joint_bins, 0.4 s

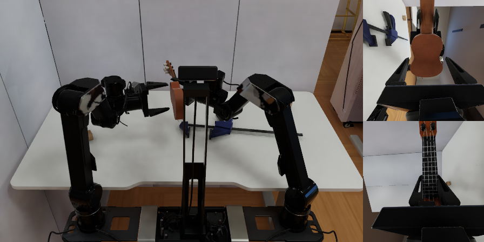R joints 43 117 -61 -59 12 90, 383 61 203, 59 80 0, 0 0 -100, 32. L joints -17 96 -29 -70 -57 -90, 292 92 204, 27 -96 0, 1 0 100, 96. Camera -661 37 822, 80 0 -60, 0 -100 0

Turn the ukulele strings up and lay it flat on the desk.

134 136 102 168 113 105 0 156 116 140 138 123 142 248
